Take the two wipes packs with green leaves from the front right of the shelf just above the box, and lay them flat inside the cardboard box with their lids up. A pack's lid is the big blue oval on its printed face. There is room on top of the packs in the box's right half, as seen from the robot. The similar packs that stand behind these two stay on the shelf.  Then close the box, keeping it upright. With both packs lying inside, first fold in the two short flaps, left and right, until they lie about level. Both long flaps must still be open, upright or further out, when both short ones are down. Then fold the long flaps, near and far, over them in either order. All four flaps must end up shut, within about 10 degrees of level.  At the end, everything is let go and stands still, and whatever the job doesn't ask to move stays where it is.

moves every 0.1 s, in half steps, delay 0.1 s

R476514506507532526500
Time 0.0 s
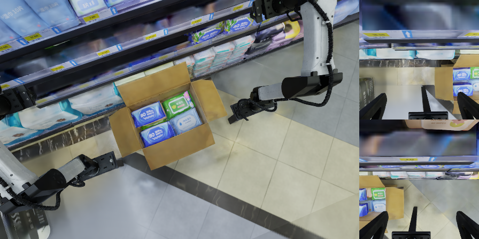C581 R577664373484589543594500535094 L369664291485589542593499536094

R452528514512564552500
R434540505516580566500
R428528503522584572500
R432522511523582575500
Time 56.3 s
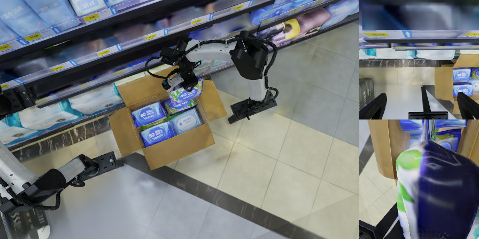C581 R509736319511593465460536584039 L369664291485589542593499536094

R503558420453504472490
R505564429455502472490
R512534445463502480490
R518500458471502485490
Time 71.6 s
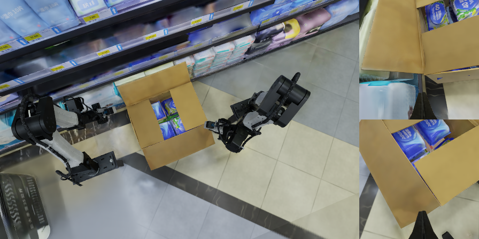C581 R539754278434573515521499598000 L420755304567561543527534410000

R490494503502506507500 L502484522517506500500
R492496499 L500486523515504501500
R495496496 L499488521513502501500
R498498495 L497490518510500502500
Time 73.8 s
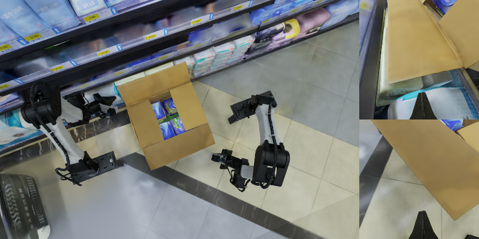C581 R545783246427559535528479594000 L418758322569544557501579438000

R449556528518494503500 L530522539509500504500
R434544544516496502500 L532524544505496504500
R429544541512494502500 L530526550503490503500
R435544548513494501500 L538530546499494504500
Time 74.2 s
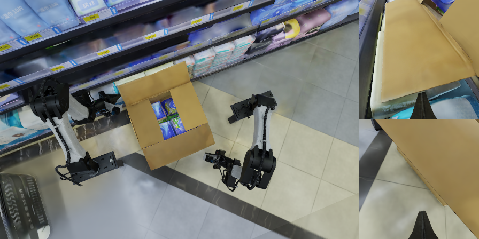C581 R536792249427557538529476593000 L424762326571542557499581441000

R442544557513494499500 L546534541497496503500
R468494552516496497500 L530508511489498502500
R491444541516496497500 L515484484480500501500
R499406525511494498500 L509464459471502502500
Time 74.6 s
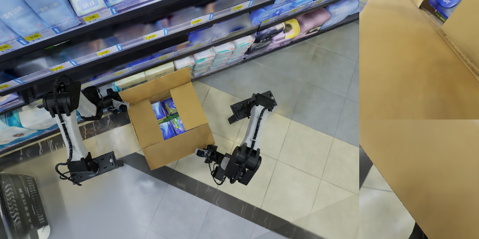C581 R529796257428557541529472591000 L432765328574543552497579439000

R494378515508496501500 L514448446467506502500
R489376528511496500500 L526450431464510505500
R489384545513498499500 L534464415457514507500
R491386558516498497500 L540488400450514513500
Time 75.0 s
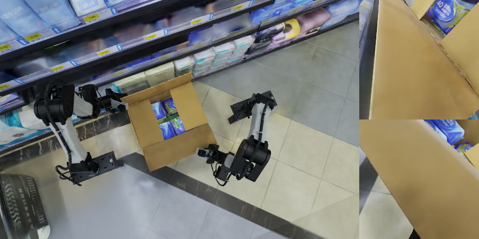C581 R528778256426557536527476593000 L435755322575550543493571430000

R491388563516496497500 L537502396448512519500
R489396564513490494500 L531522402449506528500
R482402558509484493500 L526534409453502534500
R469418559501472487500 L520548420457496539500
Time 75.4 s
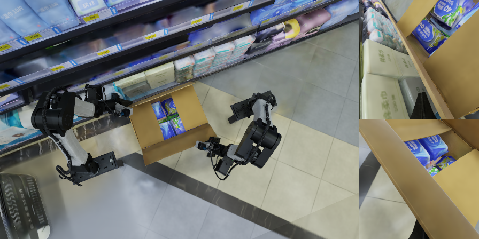C581 R527761267427557538526472592000 L443755310574562525481555419000

R460436555494462483500 L512554428461492541500
R454466564490456477500 L507556443465488540500
R453486563487452474500 L503556452470486540500
R454508553485452473500 L499558463473484537500
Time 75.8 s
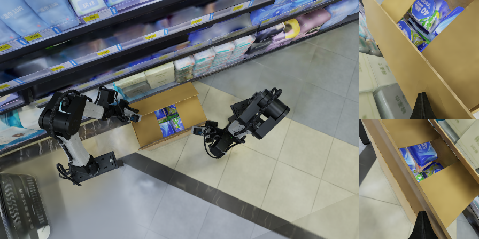C581 R522755287434568530513471595000 L450762301563576514472539412000

R459520546485452473500 L496562471476484536500
R465534531484454475500 L490564477480484531500
R473542526484458475500 L486558482483484528500
R481552516486462475500 L481544478485488522500
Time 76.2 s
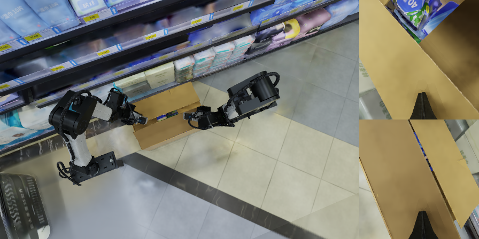C581 R519762300444580521500475597000 L452770297555583508471528408000

R479550509485466477500 L481532478487494518500
R471540498486470486500 L468486473487496517500
R473536492486472491500 L455448461485498516500
R485538490490476492500 L451410477493496512500
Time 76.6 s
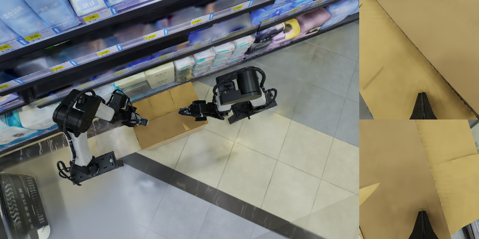C581 R516768304450585515492478597000 L450769294552585505471523407000

R489540489489480494500 L452386497505494508500
R498530489491484495500 L460426493503494508500
R503520486491488496500 L468472477494498511500
R519476488491490495500 L473508464487500512500
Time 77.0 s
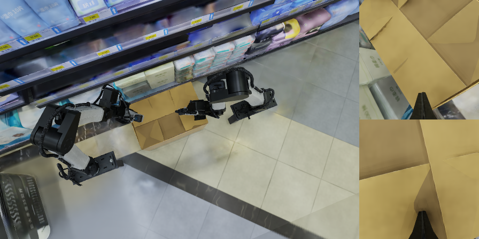C581 R517774305456589513486479597000 L447753297553584511473529408000

R541444492491490490500 L476512467488498510500
R536402496492492499500 L479510477492498510500
R515376499491492512500 L480508480493498508500
R511418493490492509500 L482506485495498509500
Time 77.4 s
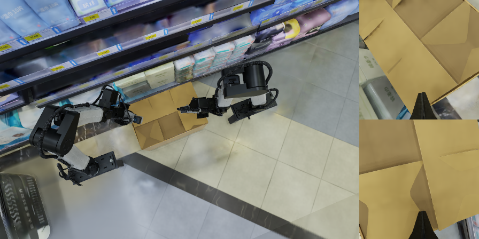C581 R518759306452587513488478597000 L446754295552585508472525407000

R521470491492492499500 L488502493500498506500
R531512486492490488500 L494498500
R529516485492490488500 L497496503
R519508484492490493500 L501494509
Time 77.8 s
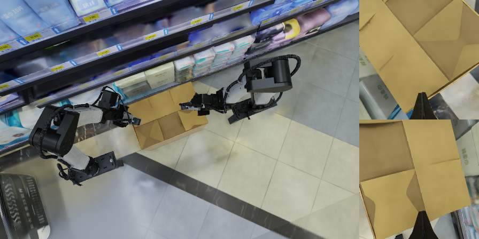C581 R519755307451586513488479597000 L444755293549587507472523407000

R515506484491492496500 L502496505
R509502486492494499500 L502498505
R504500491496496500500 L503498503
R496494494 L503498503
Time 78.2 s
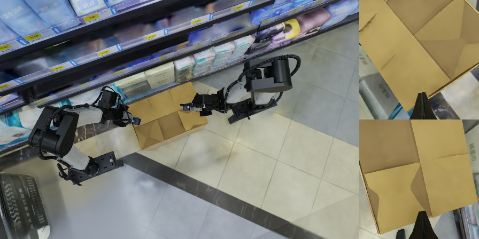C581 R521756305453588508484482597000 L444755293549587508472524407000

R493494497 L501498503
R492494499 L501498503
R494494500
R494494500
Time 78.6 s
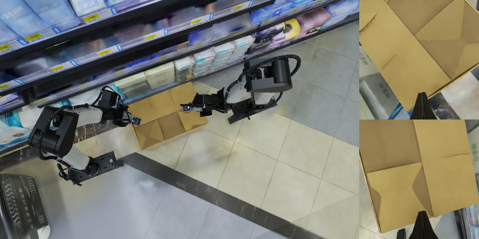C581 R521756305453588508484483597000 L444755293549587508472524407000

R494494500
R496496500
hold
hold
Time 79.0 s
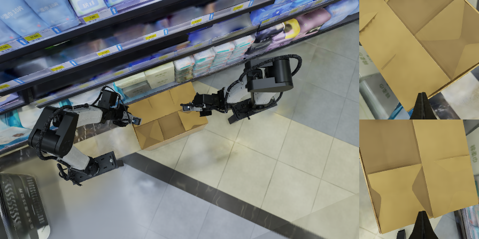C581 R521755305452588508484482597008 L444754294549587508472524407007

R526488505500498494540 L483484483496502500540
R553478512501496487540 L468470466491506501540
R572476512500496483540 L459462457489508502540
R591476515500496478540 L451454447485508501540
R603476516498496476540 L449450438483508500540
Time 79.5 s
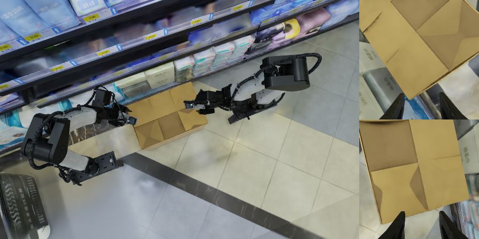C581 R527747307452587508483482597075 L437747293547588510472526408073

R607468517496496477527 L446442435484508498528
R608464515496494477511 L446438433484510496512
R587456518497496486500 L447436448488506493500
R569450522498500495500 L448434468494502493500
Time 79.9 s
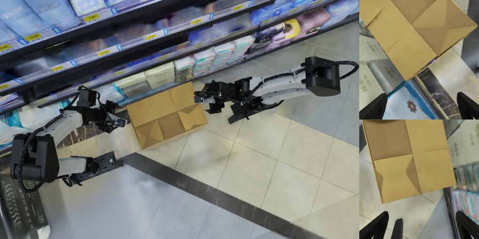C581 R536736312449585509486481597093 L426737288546588511473525407093

R549470512497500492500 L473450481494502493500
R530490499495496490500 L495468485494506493500
R516502491495494490500 L511486483490508492500
R509502493497496492500 L512490485490506492500
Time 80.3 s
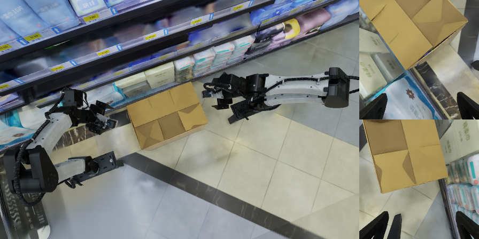C581 R541733313449586509486481597093 L422733287546588511473526407093

R501498496498498495500 L512490490494504493500
R499498497 L511490493494504493500
R496494499 L510492495496502494500
R496496499 L507494498498502495500
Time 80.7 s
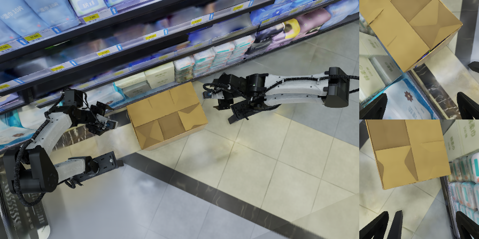C581 R541733313451587508484482597093 L423732286548587509472525407093

L503500497
L501502496
hold
hold
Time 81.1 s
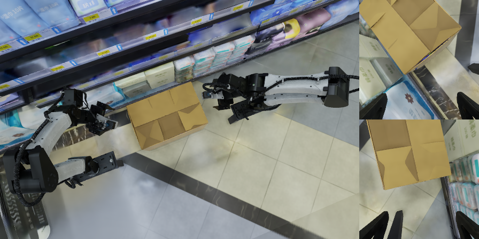C581 R541733313451587508484482597093 L424731286549586509472525407093

L500504500
L500504500
hold
hold
hold
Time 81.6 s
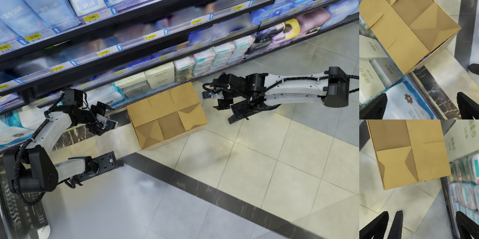C581 R541733313451587508484482597093 L424732286549587508472525407093

hold
hold
hold
hold
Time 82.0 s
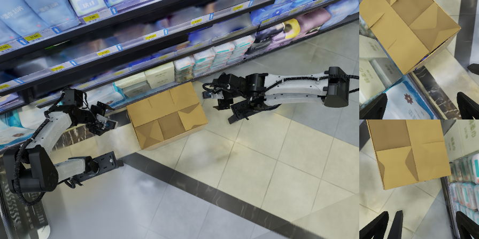C581 R541733313451587508484482597093 L424732286549587508472525407093

hold
hold
hold
hold
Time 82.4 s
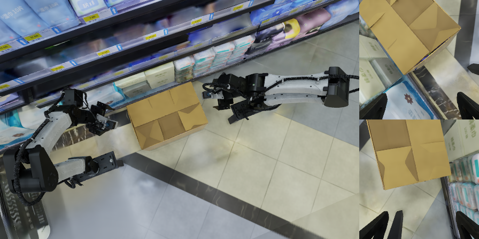C581 R541733313451587508484482597093 L424732286549587508472525407093

hold
hold
hold
hold
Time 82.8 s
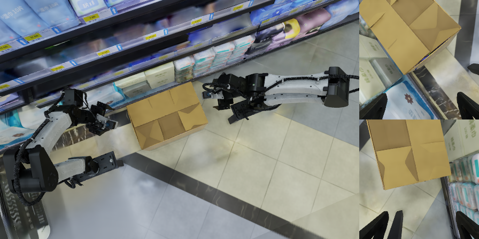C581 R541733313451587508484482597093 L424732286549587508472525407093

done
